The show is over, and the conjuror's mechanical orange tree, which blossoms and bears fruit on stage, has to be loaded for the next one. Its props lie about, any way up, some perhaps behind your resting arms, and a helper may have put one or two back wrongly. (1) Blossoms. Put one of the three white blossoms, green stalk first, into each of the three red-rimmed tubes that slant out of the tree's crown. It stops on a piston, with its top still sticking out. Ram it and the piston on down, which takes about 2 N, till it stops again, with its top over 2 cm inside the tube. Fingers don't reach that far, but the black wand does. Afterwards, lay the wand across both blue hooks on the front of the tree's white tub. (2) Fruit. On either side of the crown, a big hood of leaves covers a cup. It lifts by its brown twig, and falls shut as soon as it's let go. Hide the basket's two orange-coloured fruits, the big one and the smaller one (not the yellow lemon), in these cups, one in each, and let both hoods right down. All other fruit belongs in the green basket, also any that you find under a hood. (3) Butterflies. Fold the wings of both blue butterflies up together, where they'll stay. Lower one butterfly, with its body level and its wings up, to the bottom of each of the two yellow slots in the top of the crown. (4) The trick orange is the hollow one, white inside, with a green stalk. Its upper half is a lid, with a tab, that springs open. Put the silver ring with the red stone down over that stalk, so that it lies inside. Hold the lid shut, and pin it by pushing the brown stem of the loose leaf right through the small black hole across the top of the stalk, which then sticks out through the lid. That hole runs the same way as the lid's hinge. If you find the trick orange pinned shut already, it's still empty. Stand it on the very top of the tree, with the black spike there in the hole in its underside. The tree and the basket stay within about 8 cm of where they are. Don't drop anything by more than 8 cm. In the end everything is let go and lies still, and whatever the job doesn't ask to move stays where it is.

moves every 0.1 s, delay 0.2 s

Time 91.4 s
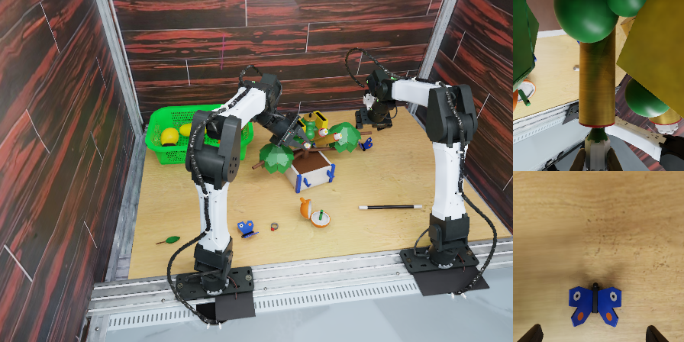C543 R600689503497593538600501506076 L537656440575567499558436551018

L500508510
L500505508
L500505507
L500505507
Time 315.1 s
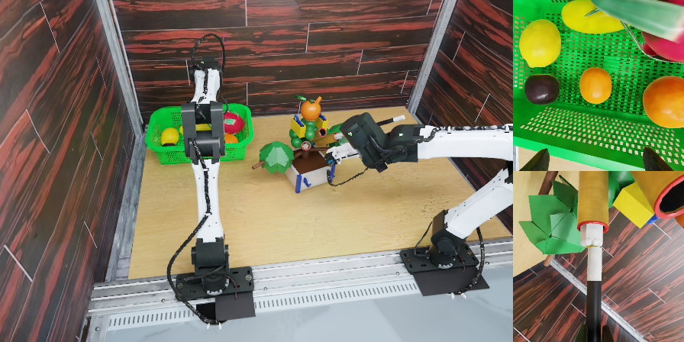C543 R573647448509529595443423529010 L454670485471591531595524520076

R495508504
R495507503
R496508503
R496507503
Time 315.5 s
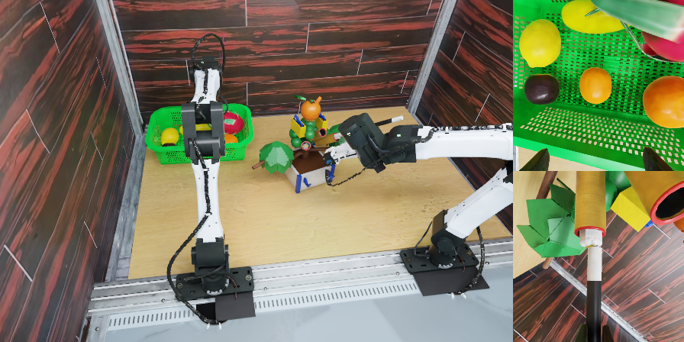C543 R572647448509529595443423529010 L454670485471591531595524520076

R496507504
R496507503
R496507503
R496507503
R497507504
R496507503
R496507503
R496507503
R497507503
R496507503
R497507503
R497507503
R496508504
R495510504
R495511505
R494512505
R495511504
R496509504
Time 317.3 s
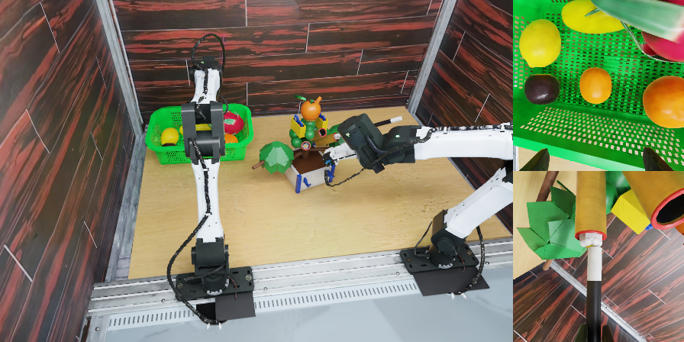C543 R572648449509529595443423529010 L454670485471591531595524520076

R497508504
R497508504
R497507504
R497508504
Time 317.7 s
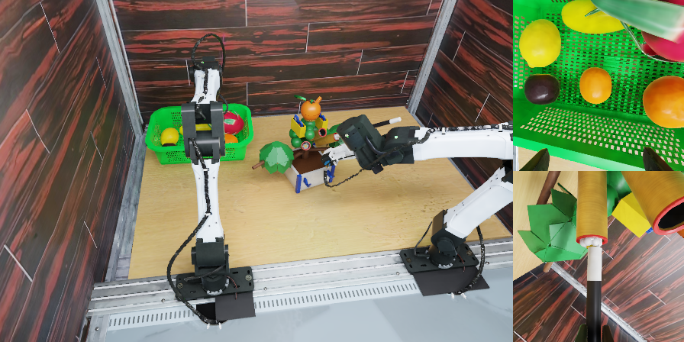C543 R571649449508529595443423528010 L454670485471591531595524520076

R497508504
R497508504
R497508504
R497508504
R497507503
R498505501
R498503500
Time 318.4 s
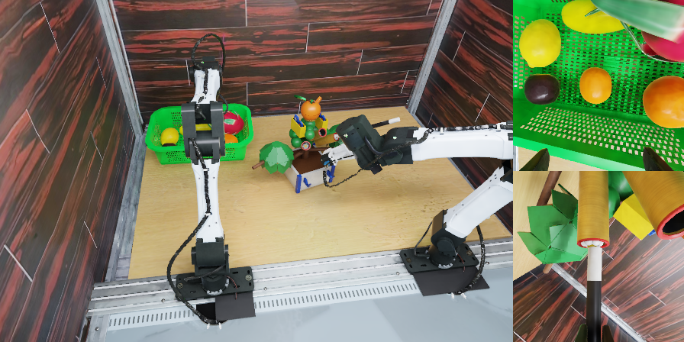C543 R571650450509529595443423529010 L454670485471591531595524520076

R499502500
R499502500
R499502500
R499502500
R499502500
R499502500
hold
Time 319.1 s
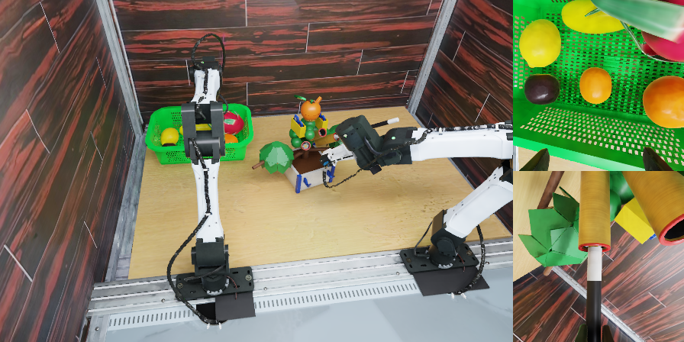C543 R571650450508530595442423529010 L454670485471591531595524520076

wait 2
R498503501
R495505503
R493507505
R492507506
R492506506
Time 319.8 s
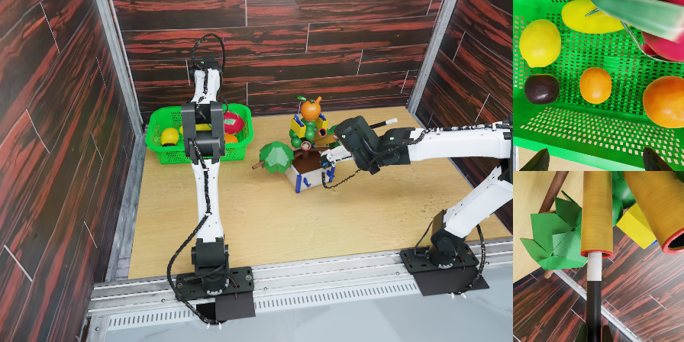C543 R570652450508530595442424529010 L454670485471591531595524520076

R492505506
R495502504
R495501503
R493503504
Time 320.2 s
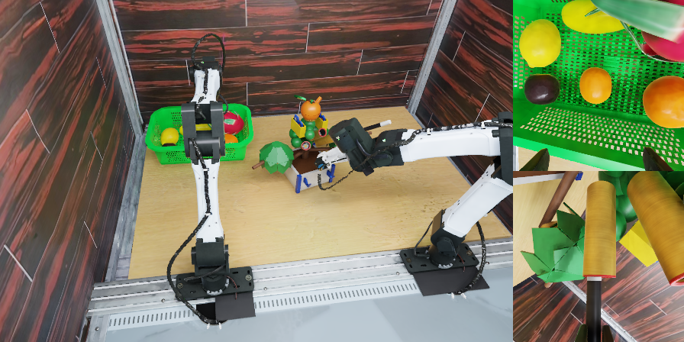C543 R568654452509530595441425530010 L454670485471591531595524520076

R493504504
R493504504
R493504503
R493504502
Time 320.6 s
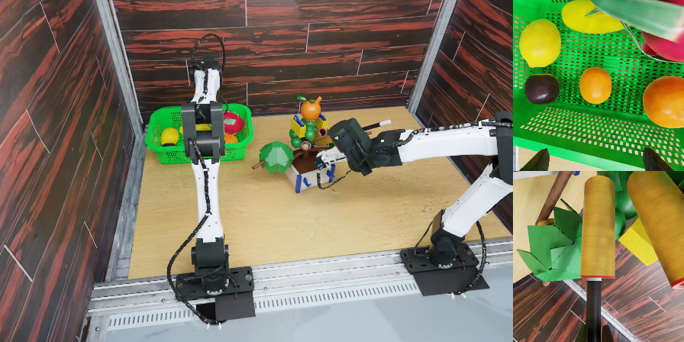C543 R568654453510529595441425529010 L454670485471591531595524520076

R493505502
R493505502
R493505502
R495502500
R498500498
R498500499
R497500499
R497500499
R497500499499498502491
R497500499
R497500499
R497500499499498502491
R497500499
R497500499
R497500499
R498500499
R498500499
R498500499
